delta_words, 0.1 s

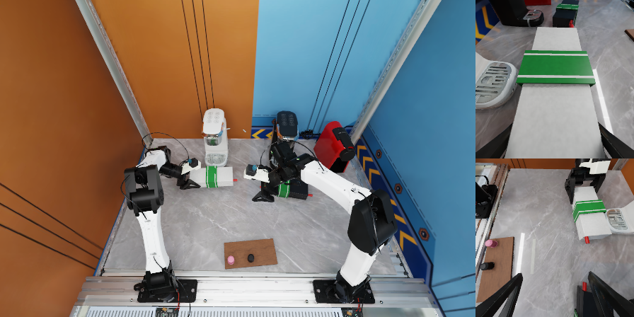R 66 713 446, -68 73 4, 3 -3 100, 94. L -188 822 568, 79 61 7, 6 3 -100, 81. Camera 877, 0 76 64, 100 0 0

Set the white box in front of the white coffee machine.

R right 12 up 10 near 13 tipnear 1 ccw 1 tipleft 1 open 1 L left 3 down 22 tipnear 1 tipleft 1 close 41
